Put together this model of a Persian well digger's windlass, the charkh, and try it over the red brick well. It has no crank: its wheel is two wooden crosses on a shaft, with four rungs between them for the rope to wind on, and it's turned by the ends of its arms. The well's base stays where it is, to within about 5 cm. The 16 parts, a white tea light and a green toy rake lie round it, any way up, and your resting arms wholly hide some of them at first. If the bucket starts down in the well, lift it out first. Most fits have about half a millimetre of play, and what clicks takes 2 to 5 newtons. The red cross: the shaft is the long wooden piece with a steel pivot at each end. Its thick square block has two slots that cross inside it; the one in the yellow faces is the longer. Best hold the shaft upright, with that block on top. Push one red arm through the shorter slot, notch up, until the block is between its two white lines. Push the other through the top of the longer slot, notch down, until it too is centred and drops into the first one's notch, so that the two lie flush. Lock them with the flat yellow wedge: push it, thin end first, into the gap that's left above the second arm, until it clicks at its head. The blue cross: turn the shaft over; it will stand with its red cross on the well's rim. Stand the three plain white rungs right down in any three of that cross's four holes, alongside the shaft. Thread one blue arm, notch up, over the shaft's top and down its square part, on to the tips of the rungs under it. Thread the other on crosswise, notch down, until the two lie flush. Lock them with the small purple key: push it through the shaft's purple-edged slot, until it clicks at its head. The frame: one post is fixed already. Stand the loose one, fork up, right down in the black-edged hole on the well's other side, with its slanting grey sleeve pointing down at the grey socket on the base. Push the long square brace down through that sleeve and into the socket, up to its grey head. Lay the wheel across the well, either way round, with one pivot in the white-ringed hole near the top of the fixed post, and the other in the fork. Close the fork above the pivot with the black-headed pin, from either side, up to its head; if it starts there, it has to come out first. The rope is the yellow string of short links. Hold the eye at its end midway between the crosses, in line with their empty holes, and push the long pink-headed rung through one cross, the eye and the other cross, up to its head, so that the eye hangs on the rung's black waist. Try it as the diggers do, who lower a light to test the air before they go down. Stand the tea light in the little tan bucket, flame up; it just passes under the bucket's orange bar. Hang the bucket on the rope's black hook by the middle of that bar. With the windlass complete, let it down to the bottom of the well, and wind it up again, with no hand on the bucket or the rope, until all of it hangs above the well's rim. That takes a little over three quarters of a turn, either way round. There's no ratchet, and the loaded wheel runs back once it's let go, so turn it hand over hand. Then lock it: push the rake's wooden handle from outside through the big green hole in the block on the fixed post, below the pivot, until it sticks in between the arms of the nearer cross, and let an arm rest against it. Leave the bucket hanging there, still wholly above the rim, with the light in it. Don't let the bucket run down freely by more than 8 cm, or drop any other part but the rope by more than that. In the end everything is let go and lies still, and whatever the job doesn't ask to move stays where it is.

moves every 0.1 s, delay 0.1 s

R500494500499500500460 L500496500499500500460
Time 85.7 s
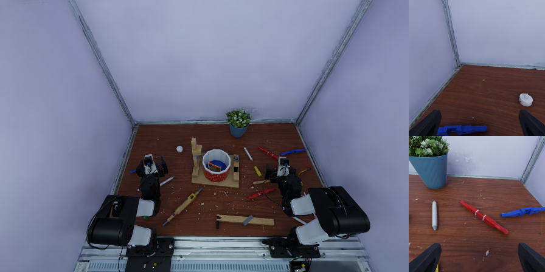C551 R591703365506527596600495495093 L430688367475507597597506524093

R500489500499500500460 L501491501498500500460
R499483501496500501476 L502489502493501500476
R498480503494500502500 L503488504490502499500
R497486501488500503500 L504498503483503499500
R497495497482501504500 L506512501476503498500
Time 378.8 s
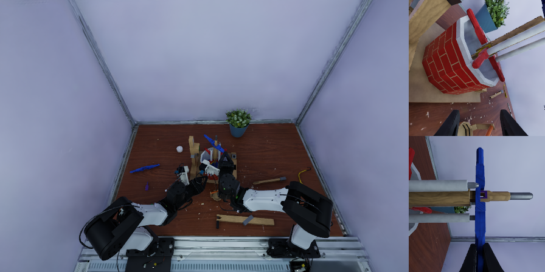C551 R521669362508500600502400500011 L497698344564528572554417485050

R502504499
R502502498
R502502498
R502502499
R501501499
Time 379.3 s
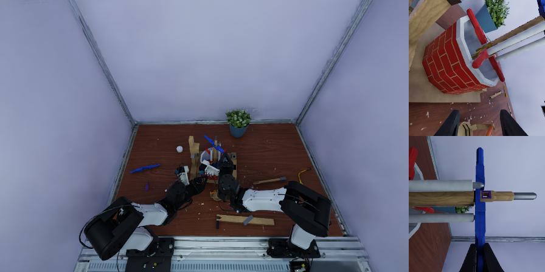C551 R521670362508500600501400500011 L497698344564528572554417485050

R501501499
hold
hold
hold
hold
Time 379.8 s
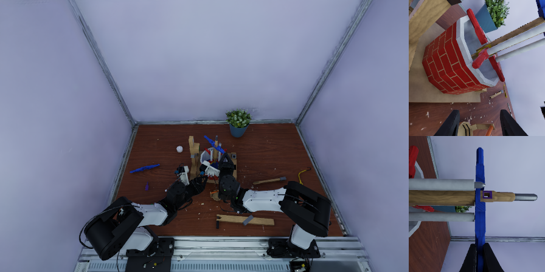C551 R522670362508499600500400499011 L497698344564528572554417485050

R500500500500500500514
R500500500500500500510
R500500500500500500508
hold
hold
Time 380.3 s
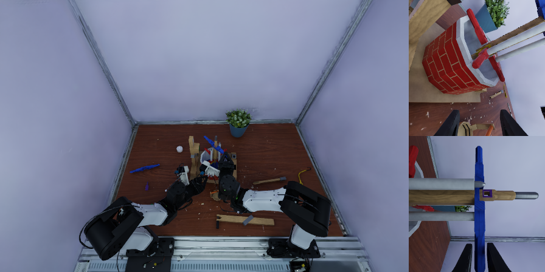C551 R522670362508499600500400499020 L497698344564528572554417485050

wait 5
R499500491
R499500481
R498499473
R500495469500501502500
R508493476498502508529
R514493482497504513529
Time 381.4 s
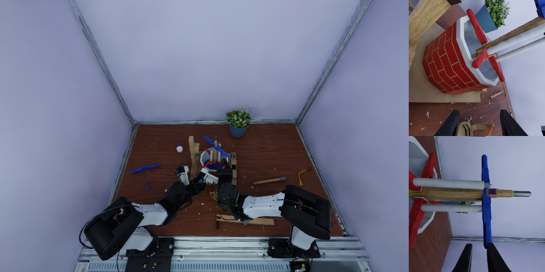C551 R519673353506500600498400501027 L497698344564528572554417485050

R521493494494505518515 L496496502498498500482
R524497500492505520500 L492492504496497500482
R528500506490505521500 L482494509491492500490
R530499510490506522500 L475498514487488500500
R531498512489506523500 L469511516481484500500
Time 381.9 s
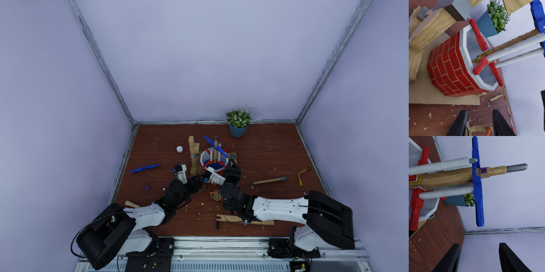C551 R527671351511509599519402507049 L493695346560529574554416489032

R531497511488506523500 L465522514478483501500
R533497509486506522500 L463526513476482501500
R535498507485507522500 L462525512477481501500
R538499505485508521500 L462521512478481500500
R539501502484508520500 L462519511479480499500
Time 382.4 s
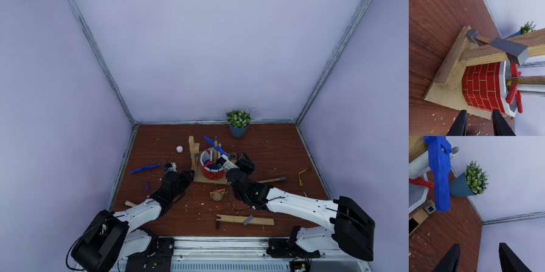C551 R541669357517525595545412515049 L480701353543548577553418521032

R540501500483509520500 L461520510478479499500
R540499497483509520500 L462522508477479499500
R540498494483510520500 L462521508476479500500
R540499491482510519500 L462520507476479500500
R539498488482510519500 L462517506476479500500
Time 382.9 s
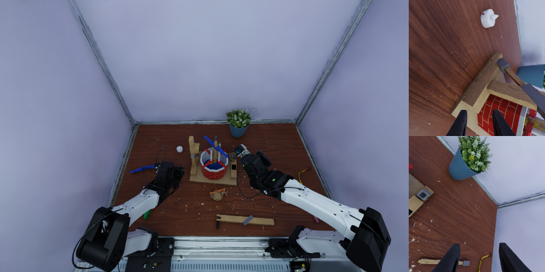C551 R558669359522546586566428521049 L465706360525565572541426553032

R538498486482510519500 L462517505476480499500
R536498483482510520500 L462515504476480499500
R534497480482510520500 L464514503475480499500
R531495477482510520500 L466511502475481499500
R529494475482510520500 L466510502474481499500
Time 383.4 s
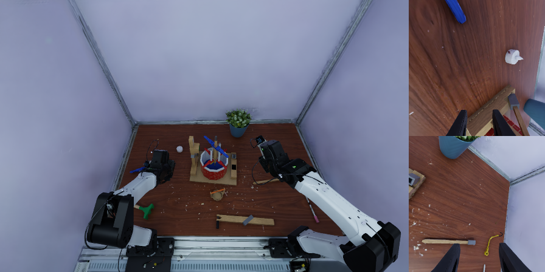C551 R574668357523566571583449521049 L451708367510580559523441577032

R527493473483510521500 L466509501473481498500
R525494471483511522500 L466508499473481498500
R520495468483510523500 L468507497472481498500
R515495466482509524500 L469507495471481497500
R511495467483509524500 L471508493471481497500
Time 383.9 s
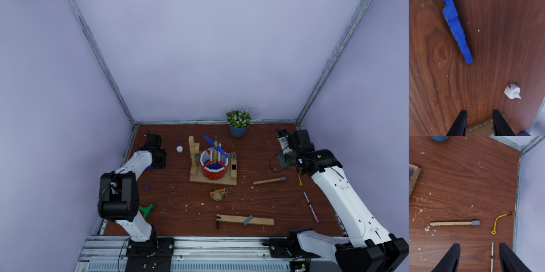C551 R588665351516582555596474511049 L438707376502592539502461592032

R508495469485508523500 L473509489471482497500
R501497474488505518500 L482509482475487498500
R498496479492503514500 L486510480477488498500
R498495484494503510500 L488511479479488498500
R500493488496503508500 L487511483480488499500
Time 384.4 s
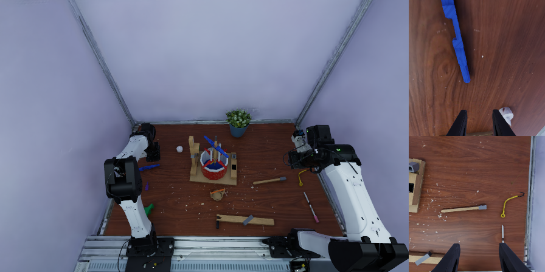C551 R593663345504590543600494503049 L429708381500598519484481597032

R500493490497503506500 L489510483483491499500
R498495491498502505500 L493510482486493500500
R496495491498501504500 L496511481488495500500
R497495492499501504500 L496512484489496500500
R497495492499501503500 L495514486489496501500
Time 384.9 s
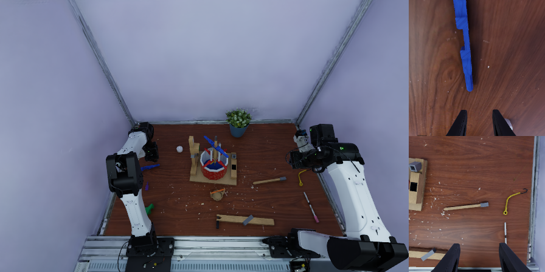C551 R594663344502591542600497501049 L427711380501600510476491597032

R498495493499501503500 L495514487489496501500
R498495494 L495511487490496501500
R499496495 L496507487492497501500
R499498496 L496504486492497501500
R499499498 L497504486492498501500
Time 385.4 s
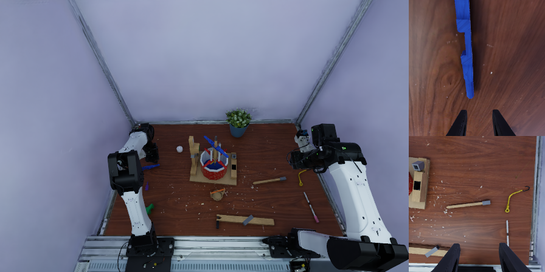C551 R593662343500592540600500500049 L426714380501600506474494596032

L497504486492498501500
L497504486493498501500
L497503488493498501500
L498503490495499500500
L499502494496499500500
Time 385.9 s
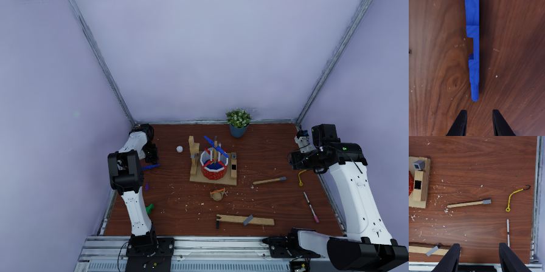C551 R593662342499592540600501500049 L425714378500600502472498596032

L500501497
hold
hold
hold
hold
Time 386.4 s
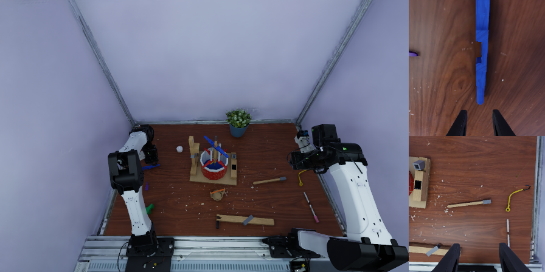C551 R593662342499592540600501500049 L425715377500600499471501596032

L500507503502501500500
L500514504
L500518504
L500521502
L500519500
L500516500
L501512500
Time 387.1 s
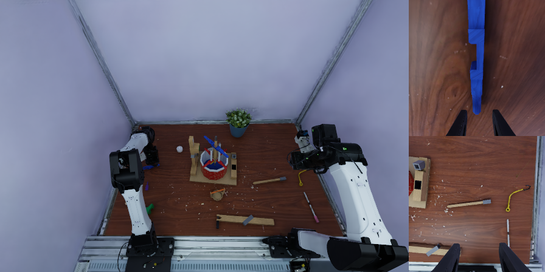C551 R593662342499592540600501500049 L425719378500600500471500596032

L501512499
L501513497
L501514496499501500500
L501513497
L501510498
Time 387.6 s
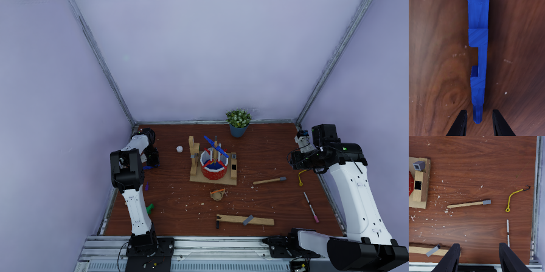C551 R593662342499591541600501500049 L425722378500600500471500596032

L501508497
L501506497
L501506497
L501505497
L501505497
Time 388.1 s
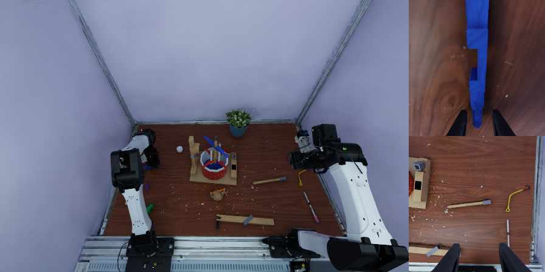C551 R593662342499591541600500500049 L425723378500600500471500596032

L501504498
hold
hold
hold
hold
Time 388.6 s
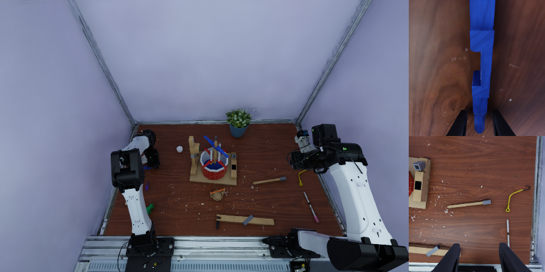C551 R593662342499591541600500500049 L425725377500600500471500596032

hold
L500500500500500500468
L500500500500500500468
L500500500500500500489
L500500500500500500491
